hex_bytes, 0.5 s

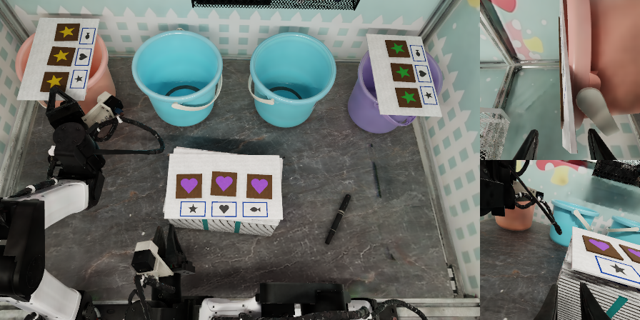R -123 739 168, -10 1 99, 96 -27 10, 20. L -379 685 457, -52 1 86, 0 100 -1, 44. Camera 873, 4 91 42, 100 -5 0

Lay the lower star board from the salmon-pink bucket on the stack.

7F47FF8008067F47EFC827FE7F480B8047FD7F6868
